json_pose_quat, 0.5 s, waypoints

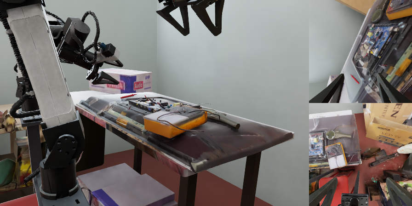R 280 -352 307, 49 1 -87, 2 -100 0, 94. L 260 63 172, 89 -11 -44, -43 -50 -75, 66. Camera -66 -819 296, 45 86 -24, 88 -47 0
{"right": {"position": [0.280, -0.352, 0.307], "rotation": [0.001, -0.968, -0.010, -0.252], "gripper": 0.094}, "left": {"position": [0.260, 0.063, 0.172], "rotation": [0.221, -0.723, 0.447, -0.479], "gripper": 0.066}}

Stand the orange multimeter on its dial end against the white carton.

{"left": {"position": [0.229, -0.102, 0.122], "rotation": [0.353, -0.484, 0.580, -0.552]}}
